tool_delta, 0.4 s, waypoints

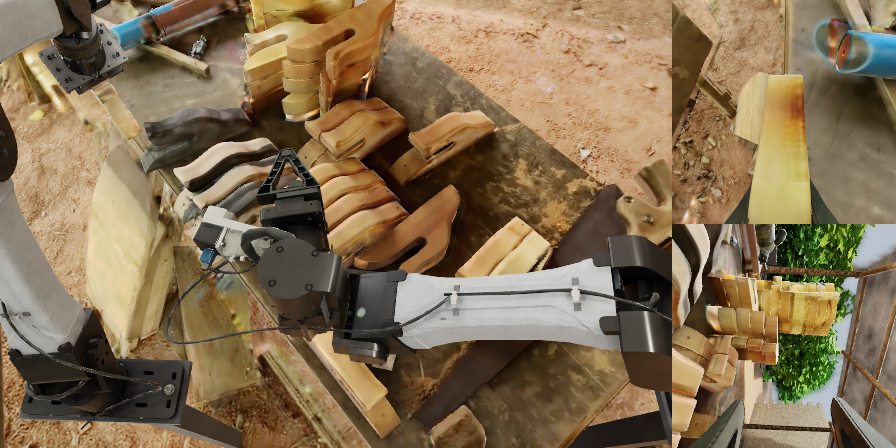R -62 480 329, -13 1 99, -6 -100 1, 63. L -405 565 580, -35 85 40, 76 1 65, 29. Camera 657, -2 88 47, 100 2 0

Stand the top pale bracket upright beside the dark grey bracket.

R501520496499502504501 L501508502498500499471
